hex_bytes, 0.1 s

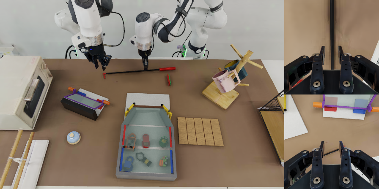R -204 676 648, 0 100 0, -95 -1 33, 35. L 32 837 809, 7 100 1, -8 0 100, 30. Camera 886, 1 82 58, 100 -1 0

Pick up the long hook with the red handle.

80080080080080080098F803800804800800800A77
